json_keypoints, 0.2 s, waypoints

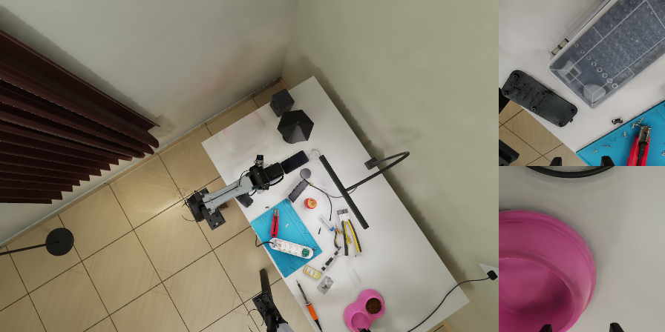R 305 -550 75, -2 3 -100, -99 -13 2, 37. L 274 275 183, -1 -1 -100, 79 -62 0, 26. Camera 207 216 1360, 7 12 -99, 85 -52 -1
{"right": {"points": [308.3, -553.3, 195.0, 333.9, -546.7, 74.4, 277.0, -553.9, 75.6]}, "left": {"points": [275.5, 275.4, 303.1, 292.3, 260.6, 183.0, 256.3, 288.8, 183.2]}}

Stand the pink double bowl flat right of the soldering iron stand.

{"right": {"points": [304.7, -547.5, 232.6, 332.9, -542.2, 112.6, 275.9, -549.9, 112.6]}, "left": {"points": [275.7, 275.4, 303.0, 292.4, 260.5, 182.9, 256.1, 288.9, 183.2]}}
